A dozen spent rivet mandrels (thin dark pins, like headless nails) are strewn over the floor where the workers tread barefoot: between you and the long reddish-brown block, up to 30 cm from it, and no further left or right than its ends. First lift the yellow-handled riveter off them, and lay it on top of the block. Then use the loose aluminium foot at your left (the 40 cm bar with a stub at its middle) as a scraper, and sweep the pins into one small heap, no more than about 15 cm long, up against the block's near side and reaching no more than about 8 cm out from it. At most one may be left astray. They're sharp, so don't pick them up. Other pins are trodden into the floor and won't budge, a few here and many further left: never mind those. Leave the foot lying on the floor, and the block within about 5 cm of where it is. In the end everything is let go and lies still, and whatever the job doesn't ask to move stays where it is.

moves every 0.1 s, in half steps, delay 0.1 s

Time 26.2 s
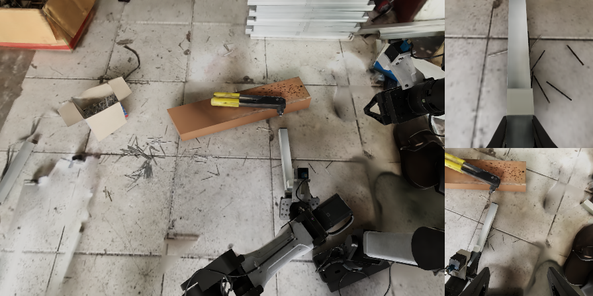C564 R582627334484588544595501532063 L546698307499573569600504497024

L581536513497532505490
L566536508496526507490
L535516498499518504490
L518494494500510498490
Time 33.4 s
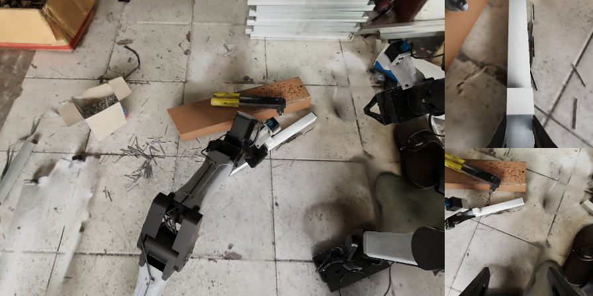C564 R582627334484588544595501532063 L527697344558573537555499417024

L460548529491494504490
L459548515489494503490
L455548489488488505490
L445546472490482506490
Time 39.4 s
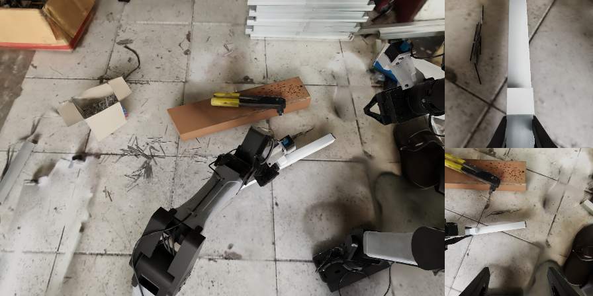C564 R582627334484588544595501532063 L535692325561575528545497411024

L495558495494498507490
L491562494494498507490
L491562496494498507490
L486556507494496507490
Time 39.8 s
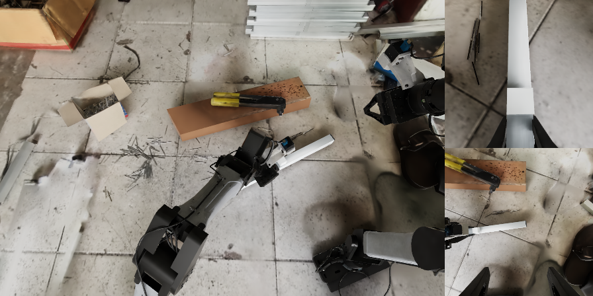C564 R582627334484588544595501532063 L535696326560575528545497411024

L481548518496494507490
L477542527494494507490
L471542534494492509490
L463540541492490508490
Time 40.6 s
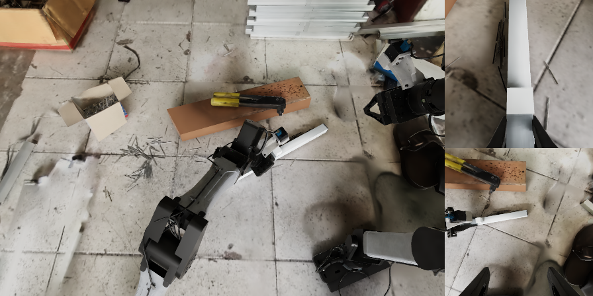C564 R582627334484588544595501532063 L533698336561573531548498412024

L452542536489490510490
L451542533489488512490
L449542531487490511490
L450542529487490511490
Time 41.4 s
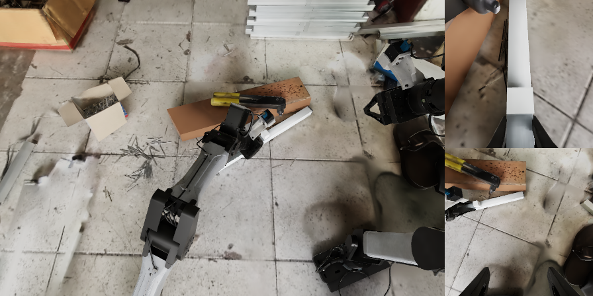C564 R582627334484588544595501532063 L525698351559573536554498416024

L444536474487482509490
L436536458487476509490
L426534449485472511490
L426532449485470511490
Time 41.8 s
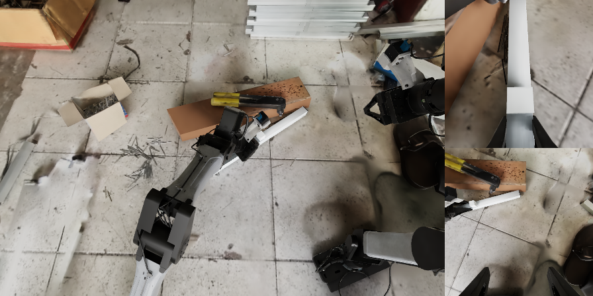C564 R582627334484588544595501532063 L521698348558572538556498417024

L428532450485468511490
L430530450485468511490
L430528450487468509490
L452518451492480508490
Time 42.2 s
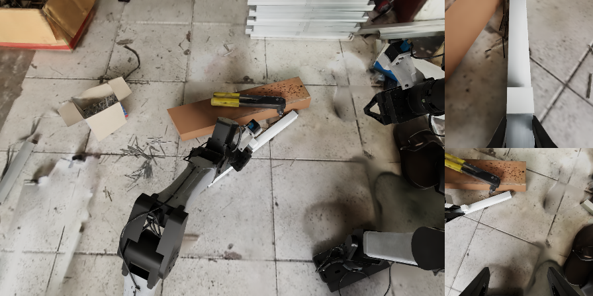C564 R582627334484588544595501532063 L515698341555572542563497422024

L474508453496490507490
L497496454499500506490
L510488451503506505490
L510488459501506504490
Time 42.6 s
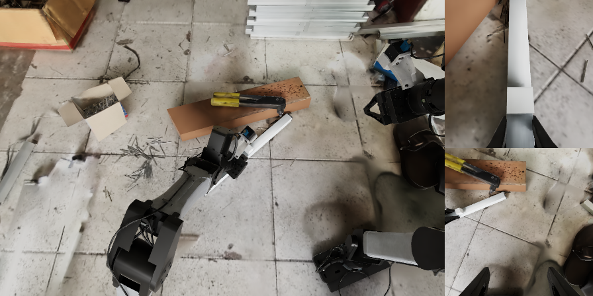C564 R582627334484588544595501532063 L512698336553572544566498425024

L507488473
L499488487
L492488492
L492488492
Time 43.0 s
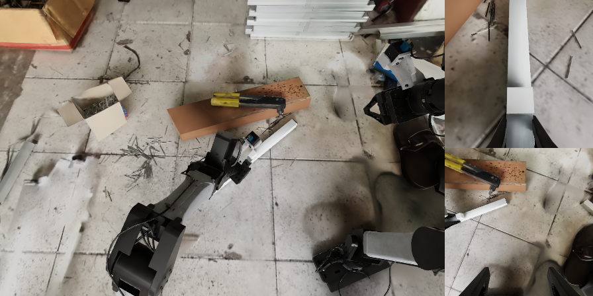C564 R582627334484588544595501532063 L514698333554573543563499423024

L492488492
L491488494
L492490498
L496492501
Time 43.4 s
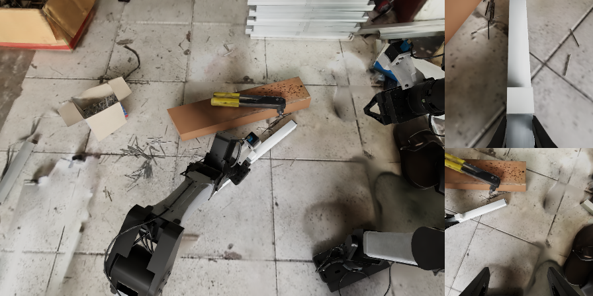C564 R582627334484588544595501532063 L513697332553573543563499423024

L498498500
hold
hold
hold
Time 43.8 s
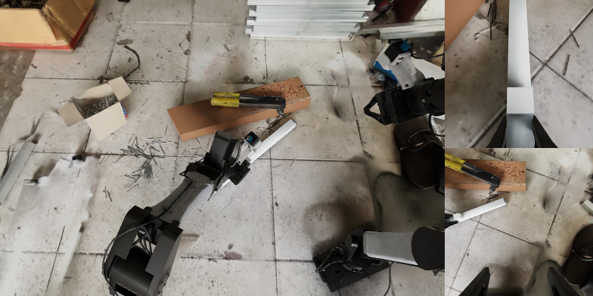C564 R582627334484588544595501532063 L513697332553573543564500423024

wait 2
L500504502
L500508502
L500508500500500500527
L502508500500500500527
L503506503502500500523
L501506502
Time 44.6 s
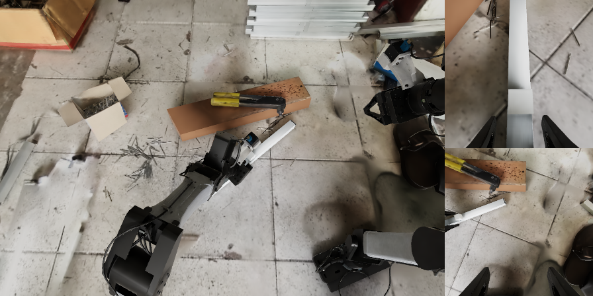C564 R582627334484588544595501532063 L513697331552573543564500423049

L500508502
L500508500
L500504500500500500522
L500498500498500500522
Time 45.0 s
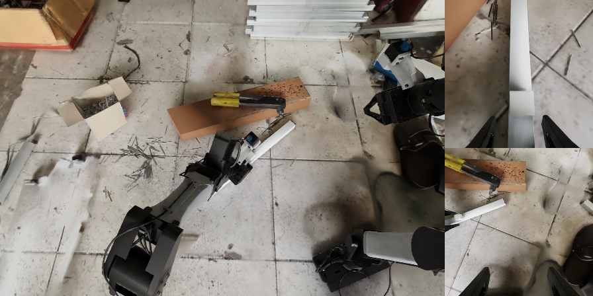C564 R582627334484588544595501532063 L513697332552573544564500423055

L497474497498500500512
L493450494
L487408487
L484372482
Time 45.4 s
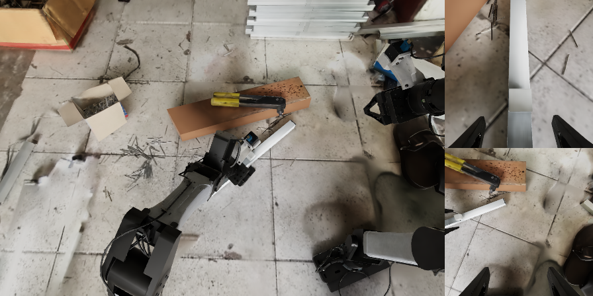C564 R582627334484588544595501532063 L512694331552573544564500423071

L480358464
L474362446
L466390418
L463420397491500504500
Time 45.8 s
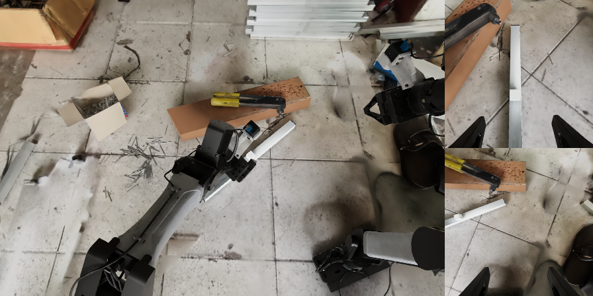C564 R582627334484588544595501532063 L510670326554570547564503423071

L461444381486500505500
L461454380484500506500
L471464398486500505500
L475472416486498505500
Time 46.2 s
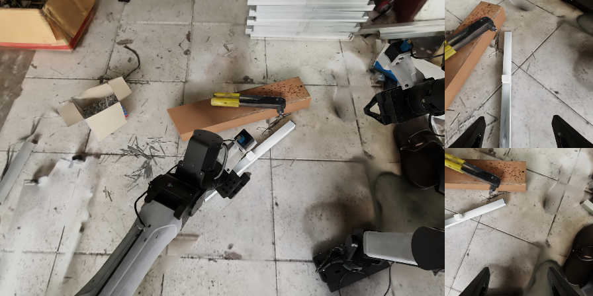C564 R582627334484588544595501532063 L504654311554569548563504423071

L484498447486496505500
L489520471485496504500
L494532484485496504500
L496532491486498505500
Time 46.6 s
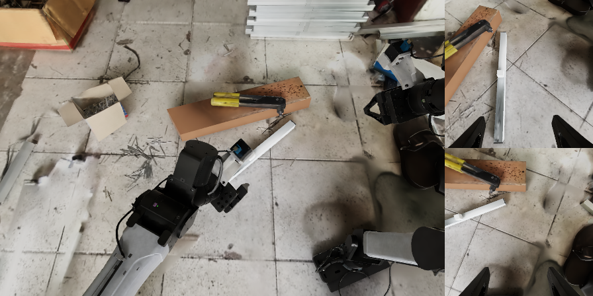C564 R582627334484588544595501532064 L502648303554569547563504422071

L498526493489498503500
L499522496489498503500
L499522496491498504500
L500520498493498502500
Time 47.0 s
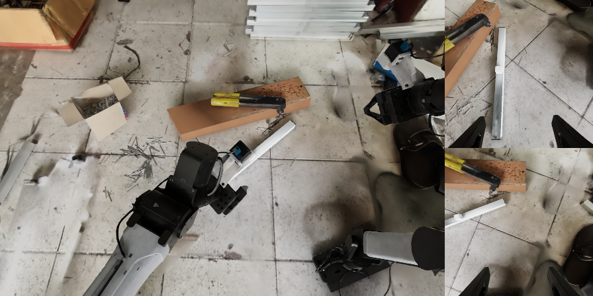C564 R582627334484588544595501532064 L501650302553571546564502423071

L502514500
L502508500
L502506500
hold
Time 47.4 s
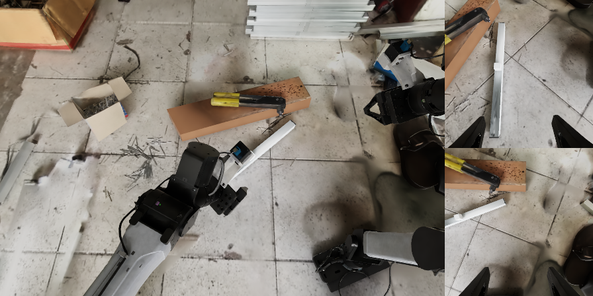C564 R582627334484588544595501532064 L501652302553572545564501423071

hold
hold
hold
hold
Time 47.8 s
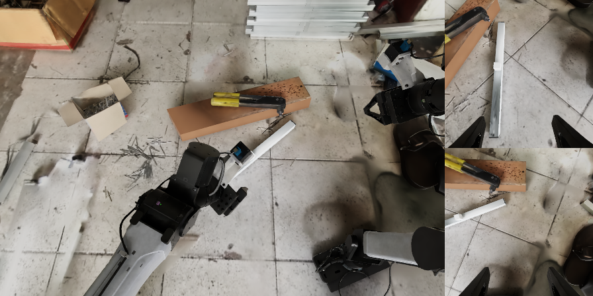C564 R582627334484588544595501532064 L501652302552573544564501423071

hold
hold
hold
hold
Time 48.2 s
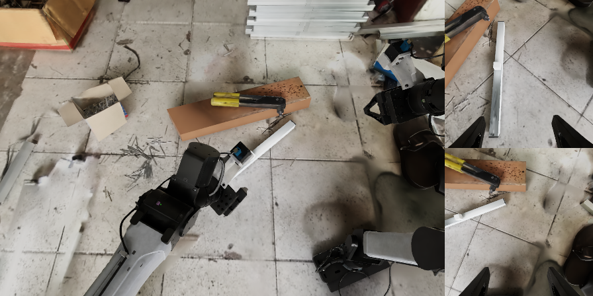C564 R582627334484588544595501532064 L501652302552573544564500423071

hold
hold
hold
hold
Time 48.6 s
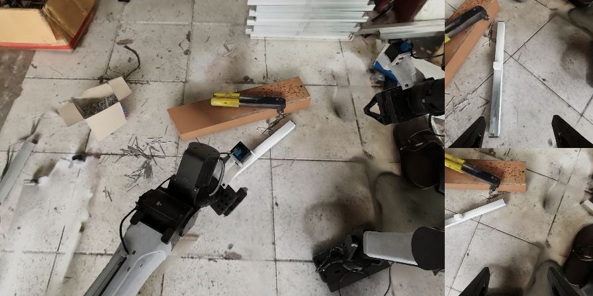C564 R582627334484588544595501532064 L501652302552573544564500423071

done
